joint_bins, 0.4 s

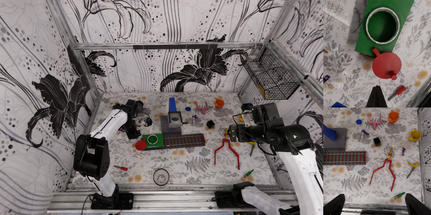R joints 12 59 85 -83 4 7, 209 -278 318, 56 2 -83, 5 -100 0, 91. L joints -13 98 78 -68 11 50, 296 203 127, -1 -15 -99, -91 -41 7, 0. Camera -129 58 897, 64 0 -77, -1 -100 -1

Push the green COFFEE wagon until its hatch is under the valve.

128 128 128 128 128 128 255 136 138 119 150 136 165 0
